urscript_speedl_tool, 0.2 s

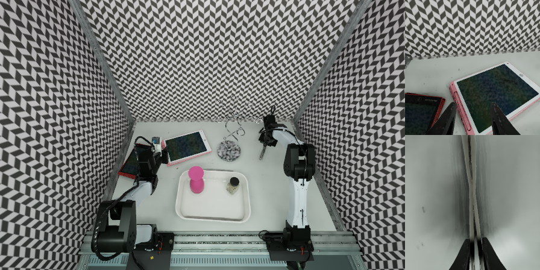R 402 889 647, 21 92 33, 86 -1 -51, 14. L -212 735 513, 13 28 95, 99 0 -14, 39. Camera 910, -1 78 63, 100 1 0

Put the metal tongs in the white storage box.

speedl(in_tool([-0.019, 0.040, -0.110, -0.13, -0.26, -0.10]), a=5) # right
rq_move(255) # right
speedl(in_tool([0.000, 0.000, 0.000, 0.00, 0.00, 0.00]), a=5) # left
rq_move(143) # left
